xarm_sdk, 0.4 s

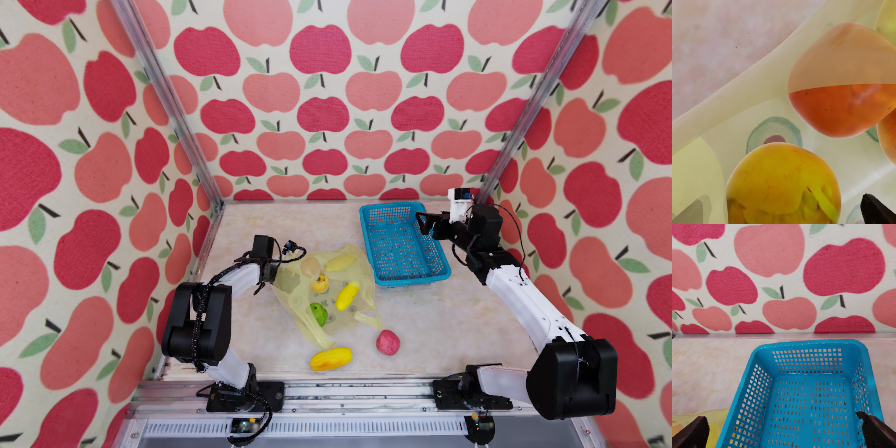R 420 -228 284, 88 34 -33, 25 -93 -27, 94. L 352 230 54, 40 -28 -87, -54 -84 2, 94. Camera -115 58 891, 64 0 -77, -1 -100 -1
right.set_servo_cartesian([420.1, -228.0, 283.8, -140.4, -64.4, -21.4])
right.set_gripper_position(850)
left.set_servo_cartesian([351.6, 230.1, 54.1, 178.5, -28.9, -32.3])
left.set_gripper_position(850)

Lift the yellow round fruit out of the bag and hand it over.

left.set_servo_cartesian([353.7, 231.8, 38.3, 179.9, -29.1, -31.4])
